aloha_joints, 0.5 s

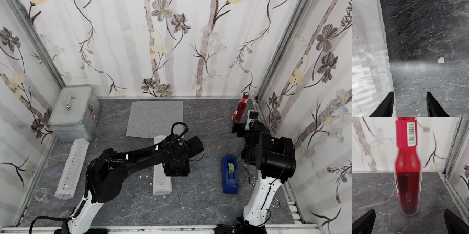R joints -18 118 47 61 -17 -2, 502 -408 93, 98 0 -19, 0 -100 -2, 94. L joints -58 128 108 -68 0 -59, 238 -64 56, 4 0 -100, 1 -100 0, 45. Camera -120 -48 891, 63 -1 -78, -1 -100 1
[-1.006, 2.235, 1.877, -1.193, -0.003, -1.037, 0.48, -0.307, 2.068, 0.819, 1.063, -0.300, -0.033, 0.99]

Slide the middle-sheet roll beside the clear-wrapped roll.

[-1.004, 2.237, 1.987, -1.319, 0.035, -1.046, 0.48, -0.307, 2.068, 0.819, 1.063, -0.300, -0.033, 0.99]
